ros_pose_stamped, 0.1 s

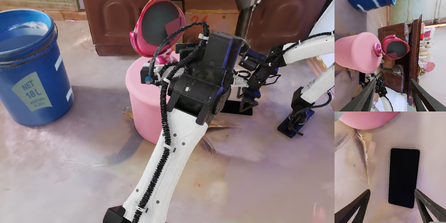R 206 -274 57, 18 35 -92, 63 -76 -16, 93. L 200 124 478, 85 -42 -30, 23 -22 95, 69. Camera -153 517 865, 49 -48 -73, -70 -71 0
right_pose: {position: {x: 0.2062, y: -0.2742, z: 0.0569}, orientation: {x: -0.926, y: -0.320, z: -0.148, w: 0.138}}
right_gripper: {position: 0.0930}
left_pose: {position: {x: 0.1998, y: 0.1244, z: 0.4783}, orientation: {x: 0.707, y: 0.391, z: 0.335, w: 0.485}}
left_gripper: {position: 0.0695}

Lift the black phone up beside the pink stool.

right_pose: {position: {x: 0.2171, y: -0.2933, z: 0.0498}, orientation: {x: -0.936, y: -0.307, z: -0.162, w: 0.056}}
right_gripper: {position: 0.0940}
left_pose: {position: {x: 0.1999, y: 0.1245, z: 0.4783}, orientation: {x: 0.707, y: 0.392, z: 0.335, w: 0.485}}
left_gripper: {position: 0.0699}
